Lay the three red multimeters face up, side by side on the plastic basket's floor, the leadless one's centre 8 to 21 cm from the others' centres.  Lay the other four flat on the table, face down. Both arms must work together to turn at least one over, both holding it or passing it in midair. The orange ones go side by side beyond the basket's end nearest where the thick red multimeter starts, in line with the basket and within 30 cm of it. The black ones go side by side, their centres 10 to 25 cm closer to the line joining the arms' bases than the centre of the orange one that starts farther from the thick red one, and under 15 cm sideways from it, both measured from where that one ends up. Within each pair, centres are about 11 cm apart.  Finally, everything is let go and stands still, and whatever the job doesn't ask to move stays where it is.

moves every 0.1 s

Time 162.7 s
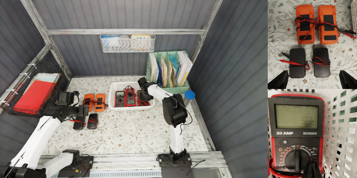C551 R523708389506595530599492507000 L411676347498586551600500503085

R499507503
R498507502
R496507501
R494508500
R493508499
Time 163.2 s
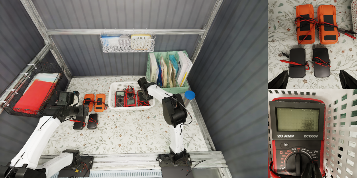C551 R523709390505595531599492507000 L411676347498586551600500503085

R491508499
R489508499
R486508499
R487508498
R486508497
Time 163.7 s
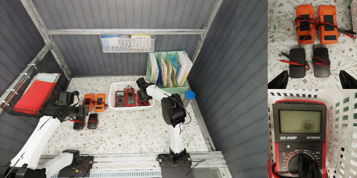C551 R521709390507594533599490506000 L411676347498586551600500503085

R485508496498499502500
R485508496498499503500
R484508496498499503500
R482508496497499503500
R483508496497499503500
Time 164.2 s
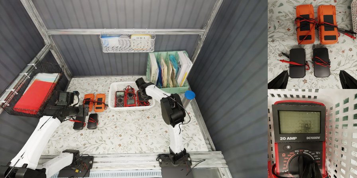C551 R521709390509594534599489504000 L411676347498586551600500503085

R484508496497498504500
R486508494497498504500
R487508494497498504500
R487508494497498504500
R487509494497498504500
R488508494497498504500
R488508494497498504500
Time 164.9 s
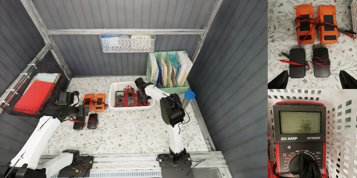C551 R520708391509594534599489504000 L411676347498586551600500503085

R489508494497498503500
R489508494497498503500
R488508494497498503500
R487508494497498503500
R486508494497498503500
R487508494497498503500
R488508494496498502500
R490507495496498502500
